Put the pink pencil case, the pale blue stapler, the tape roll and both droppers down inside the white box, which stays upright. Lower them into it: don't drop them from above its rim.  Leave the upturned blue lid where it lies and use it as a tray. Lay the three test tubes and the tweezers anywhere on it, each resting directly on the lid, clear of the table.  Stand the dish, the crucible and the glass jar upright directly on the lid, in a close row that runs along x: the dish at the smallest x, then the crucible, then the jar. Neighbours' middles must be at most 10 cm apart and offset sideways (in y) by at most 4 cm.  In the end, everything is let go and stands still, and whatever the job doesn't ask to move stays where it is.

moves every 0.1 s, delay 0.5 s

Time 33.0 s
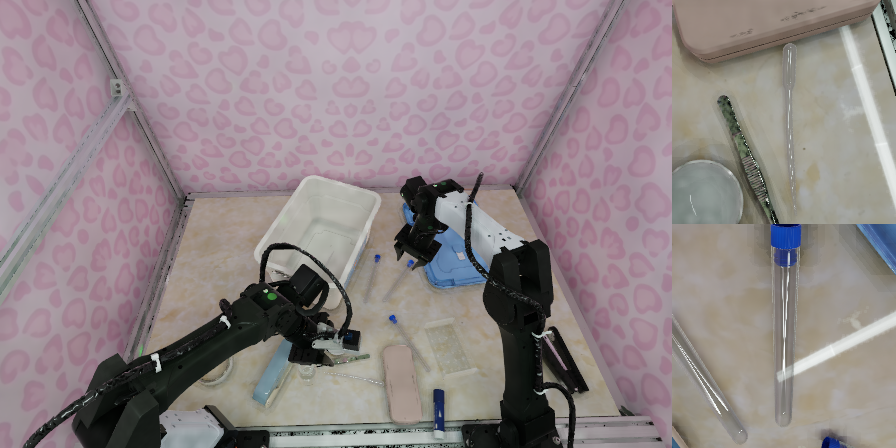C551 R540703377484599496580511441043 L495696315550585487474501404038

R500529506503502491500 L534525498499497492500
R502523507502502493500 L525517500499497493500
R503521507502502495500 L520516501500497494500
R504520506502501496500 L515516502500497495500
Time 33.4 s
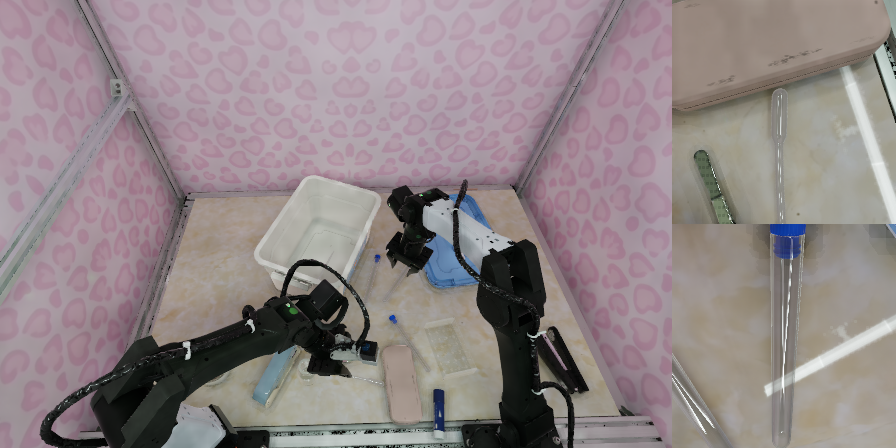C551 R538709376492600498581505441043 L505704312555582484473499404038

R504520504501501496500 L513519499500498496500
R503517504501501496500 L509517498500498497500
R503516505501500497500 L506513499
R503516504501500497500 L505511501
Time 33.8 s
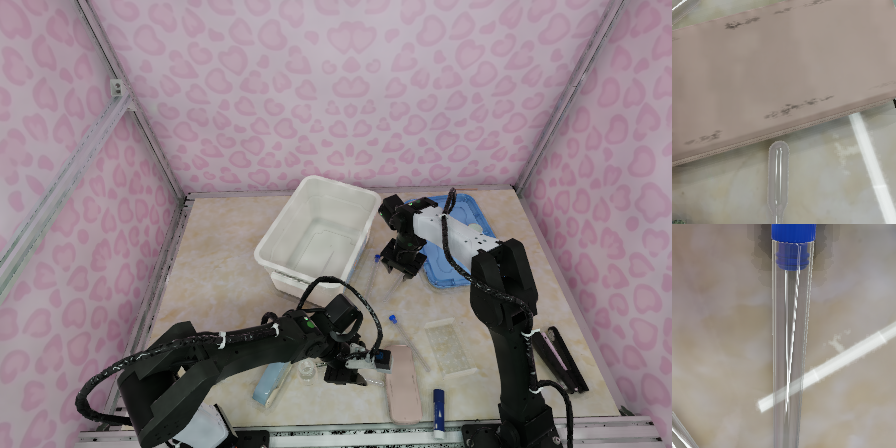C551 R537714376496600499580503441043 L512711311559579484474499403038

R503516503501500497500 L504512501
R503516503501500497500 L502513499
R504516503500500496500 L501513499
R503516503500500496500 L501513499
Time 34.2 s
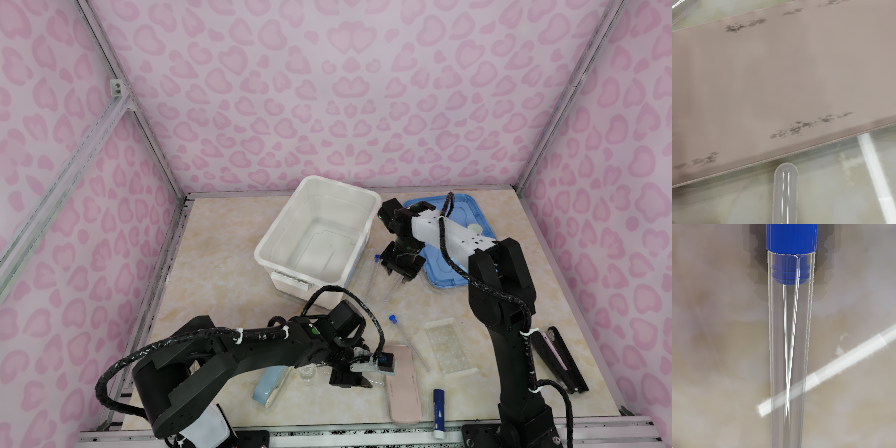C551 R537717377496600500580503440043 L514716311561578484475500403038

R503515503500500496500 L501512499
R503512503501500497500 L501509499
R504510503501500497500 L501506499
R504509502501500497500 L501504498
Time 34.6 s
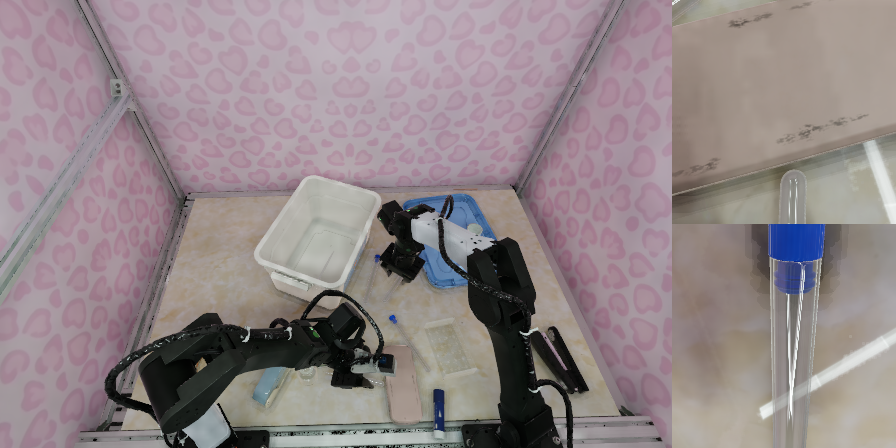C551 R537719376496600500580503440043 L515719311562577485475501403038

R504507503501500497500 L500504498
R504507503501500497500 L500505498
R503506502 L500505498
R502506501 L500503499
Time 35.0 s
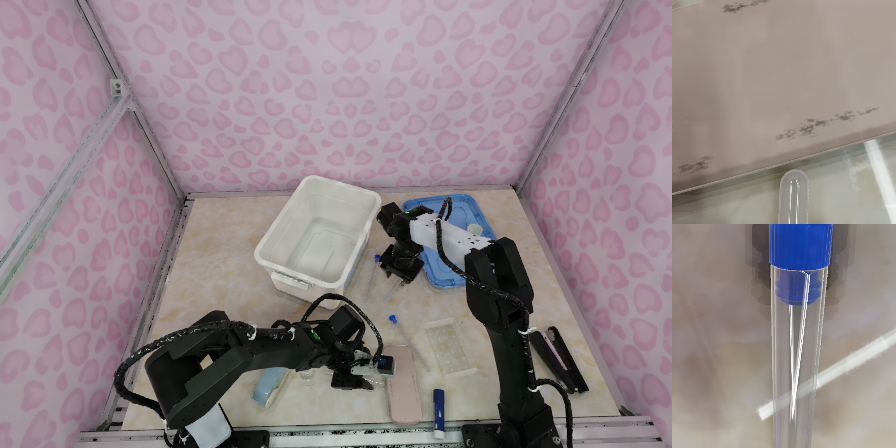C551 R537721377497600500580503440043 L515721311562577485475501403038

R501504500
R501502499
hold
hold
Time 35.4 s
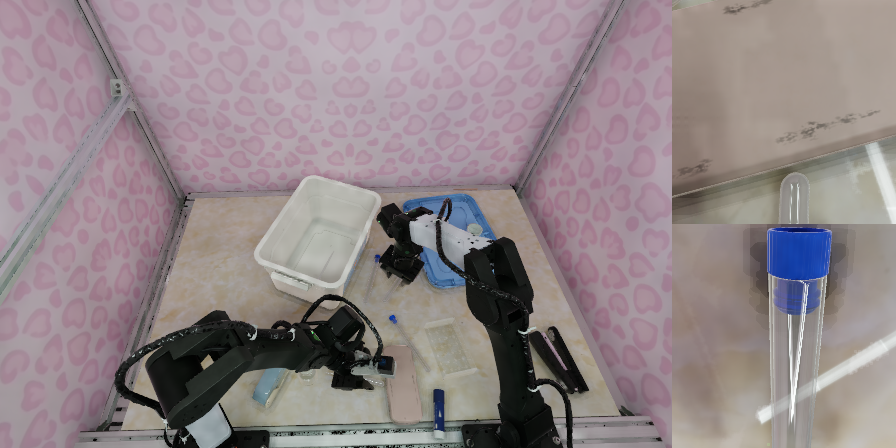C551 R537722377498600501580502440043 L515721311562577485476501403038

hold
hold
R499499500500500500460 L499500500500500501462
R499499500500500500460 L499500500500500501462
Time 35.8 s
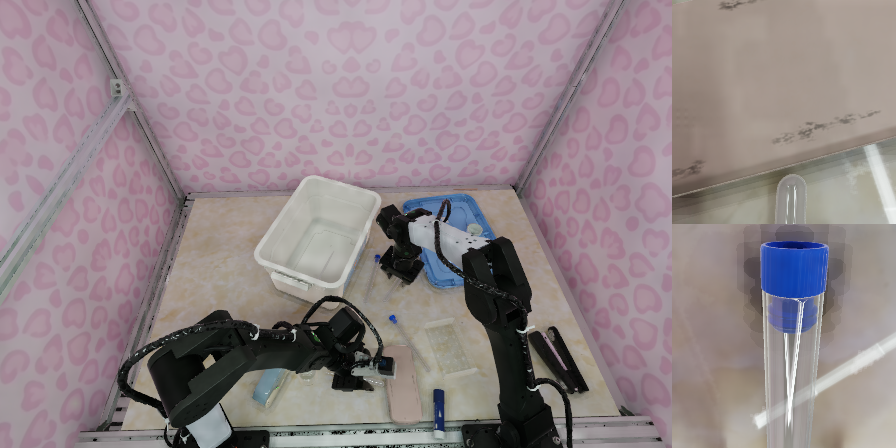C551 R538723377499600501580501440043 L515722311562577485476500403038

R499499500500500500480 L499500500500500501484
R500499501500500500488 L499500500500500501490
R500499501500500500488 L499500500500500501490
R500499501500500500488 L499500500500500501490
